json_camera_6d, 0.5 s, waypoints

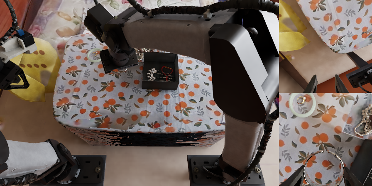R -71 -95 592, -14 13 98, 94 -28 17, 64. L -328 -30 470, 9 34 94, 86 44 -25, 32. Camera 565, 0 -47 -88
{"right": {"position": [-0.071, -0.095, 0.592], "rotation": [-0.300, -0.950, 0.088, 0.944, -0.282, 0.172], "gripper": 0.064}, "left": {"position": [-0.328, -0.030, 0.470], "rotation": [0.500, -0.828, 0.256, 0.862, 0.444, -0.245], "gripper": 0.032}}

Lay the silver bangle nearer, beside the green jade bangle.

{"right": {"position": [-0.184, -0.077, 0.631], "rotation": [-0.719, -0.694, 0.017, 0.655, -0.671, 0.347], "gripper": 0.057}, "left": {"position": [-0.328, -0.030, 0.470], "rotation": [0.500, -0.827, 0.256, 0.862, 0.444, -0.246], "gripper": 0.031}}
